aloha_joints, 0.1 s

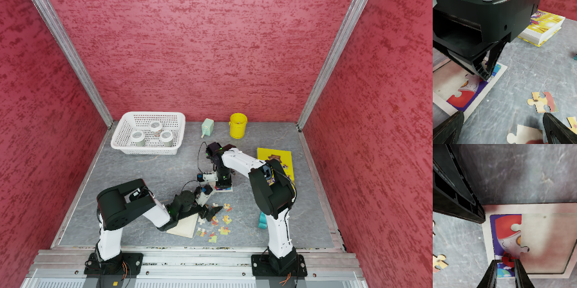R joints 33 116 84 -58 0 -60, 316 -101 27, 0 0 -100, 100 5 0, 19. L joints -55 115 32 59 3 -2, 249 -63 19, 49 -77 -41, -83 -55 5, 93. Camera -118 -66 866, 63 0 -78, 1 -100 1
[-0.964, 1.999, 0.566, 1.022, 0.045, -0.040, 1.00, 0.568, 2.028, 1.471, -1.010, 0.000, -1.046, 0.20]

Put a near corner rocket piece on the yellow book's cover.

[-0.964, 2.004, 0.565, 0.993, 0.056, -0.043, 1.00, 0.569, 2.072, 1.478, -1.014, -0.004, -1.046, 0.19]
